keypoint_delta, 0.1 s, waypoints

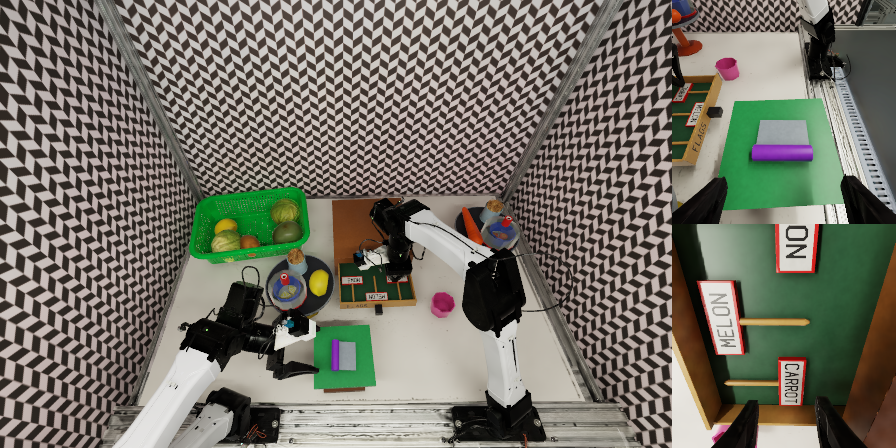R 148 793 470, 1 100 -1, -4 1 100, 40. L -64 700 230, 87 49 0, 0 0 -100, 81. Camera 892, -1 77 63, 100 2 0

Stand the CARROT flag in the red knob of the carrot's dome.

R500530501498501510498498501 L500499499500501496499502505
